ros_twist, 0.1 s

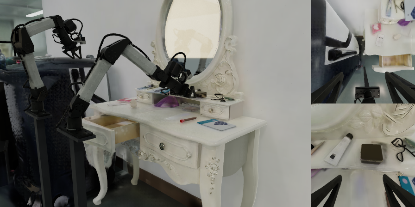R 582 -388 113, 87 -4 -49, -5 -100 0, 91. L 275 271 310, 50 -1 -87, 1 -100 2, 91. Camera -459 -1221 346, 68 71 -21, 72 -69 0

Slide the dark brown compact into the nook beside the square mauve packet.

right_twist: {linear: {x: 0.077, y: -0.065, z: 0.080}, angular: {x: 0.01, y: -0.05, z: 0.01}}
right_gripper: {position: 0.086}
left_twist: {linear: {x: 0.000, y: 0.000, z: 0.000}, angular: {x: 0.00, y: 0.00, z: 0.00}}
left_gripper: {position: 0.092}
